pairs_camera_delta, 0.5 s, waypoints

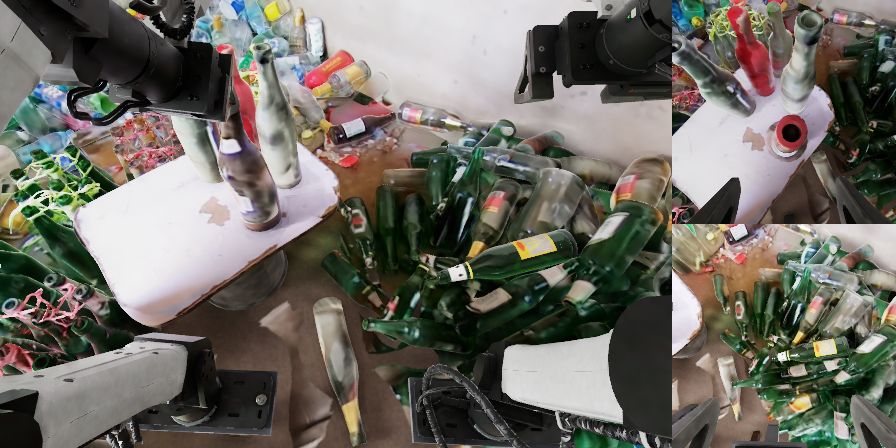R 255 -145 397, 2 11 99, 100 0 -2, 94. L -158 -149 428, 12 -6 99, 98 14 -11, 68. Camera 832, -1 -58 -81

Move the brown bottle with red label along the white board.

R: position x=+0 y=+0 z=+0 | L: position x=+11 y=-4 z=+80 rotation rx=-0.4 ry=+0.2 rz=-0.1 grip=+1
